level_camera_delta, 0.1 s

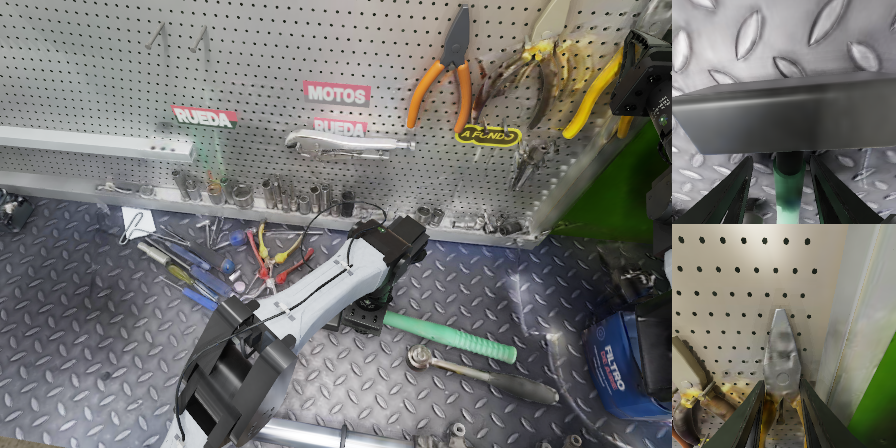R 360 263 418, 8 -4 100, 100 -2 -8, 37. L 56 712 255, -2 100 -3, 31 3 95, 60. Camera 724, 0 84 54, 100 0 0

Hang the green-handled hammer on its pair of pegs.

R502527510495501500463 L500497501500500499499
